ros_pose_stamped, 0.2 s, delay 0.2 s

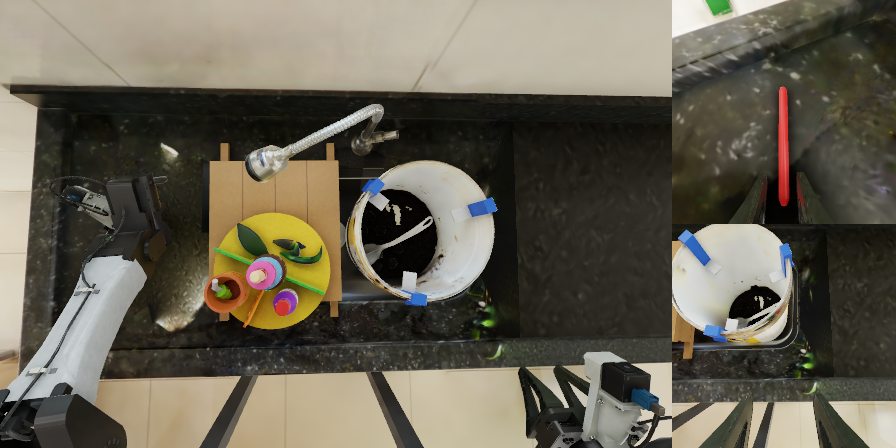R 287 -321 260, 57 0 -82, 0 -100 0, 50. L 543 377 15, 30 64 -71, 90 -44 -2, 25. Camera 459 -10 692, 8 -7 -99, -1 -100 6
right_pose: {position: {x: 0.2868, y: -0.3207, z: 0.2602}, orientation: {x: -0.955, y: 0.002, z: -0.297, w: 0.001}}
right_gripper: {position: 0.0502}
left_pose: {position: {x: 0.5425, y: 0.3772, z: 0.0146}, orientation: {x: -0.785, y: -0.489, z: -0.319, w: 0.208}}
left_gripper: {position: 0.0251}

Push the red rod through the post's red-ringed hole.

right_pose: {position: {x: 0.2874, y: -0.3208, z: 0.2613}, orientation: {x: -0.955, y: 0.002, z: -0.298, w: 0.000}}
right_gripper: {position: 0.0497}
left_pose: {position: {x: 0.5432, y: 0.3767, z: 0.0135}, orientation: {x: -0.784, y: -0.490, z: -0.322, w: 0.203}}
left_gripper: {position: 0.0000}
